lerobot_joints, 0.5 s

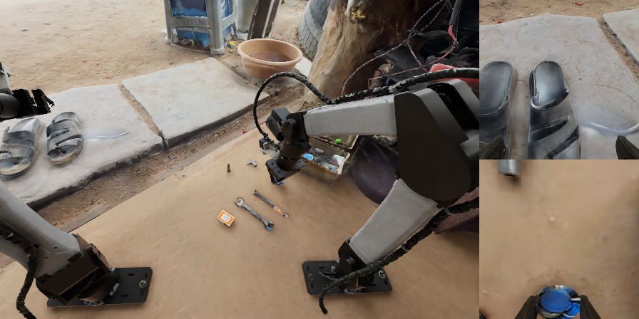R joints 24 98 58 -45 0 -6, 276 -159 22, 8 4 -100, 49 -87 1, 36. L joints 41 103 78 -14 21 11, 423 565 173, 78 20 -59, 30 -95 7, 93. Camera -93 8 541, 65 -7 -75, -4 -100 5
{"right_j1.pos": 23.8, "right_j2.pos": 97.8, "right_j3.pos": 57.8, "right_j4.pos": -45.3, "right_j5.pos": 0.0, "right_j6.pos": -5.6, "right_grip.pos": 38, "left_j1.pos": 40.9, "left_j2.pos": 102.9, "left_j3.pos": 78.0, "left_j4.pos": -14.1, "left_j5.pos": 21.0, "left_j6.pos": 10.9, "left_grip.pos": 100}

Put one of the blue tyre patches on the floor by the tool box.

{"right_j1.pos": 25.2, "right_j2.pos": 99.7, "right_j3.pos": 56.1, "right_j4.pos": -42.4, "right_j5.pos": -1.4, "right_j6.pos": -4.7, "right_grip.pos": 34, "left_j1.pos": 40.9, "left_j2.pos": 102.9, "left_j3.pos": 78.0, "left_j4.pos": -14.1, "left_j5.pos": 21.0, "left_j6.pos": 10.9, "left_grip.pos": 100}
